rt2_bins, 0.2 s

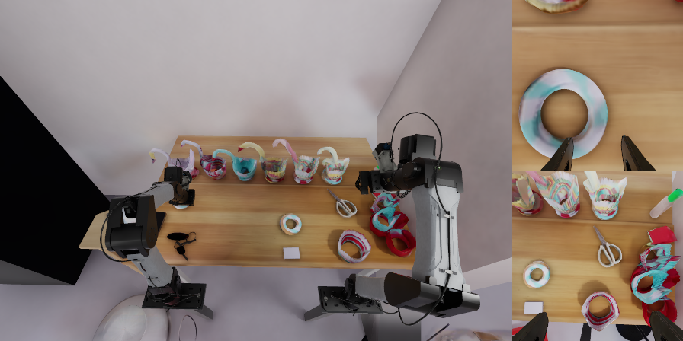R 279 -347 328, 50 2 -87, 4 -100 0, 92. L 381 341 41, 40 -1 -92, 0 -100 0, 45. Camera -120 24 881, 63 1 -78, 2 -100 1

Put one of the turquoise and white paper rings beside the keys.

0 128 128 128 128 128 128 0 135 128 115 128 128 128 133
